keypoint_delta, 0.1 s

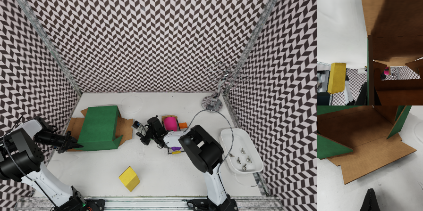R -131 766 403, -77 55 31, 36 -2 93, 0. L -423 715 309, 73 68 6, -5 -3 100, 4. Camera 797, -1 77 64, 100 1 0

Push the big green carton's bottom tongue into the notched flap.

R479512497493494492496495500 L500501502499502494498502503
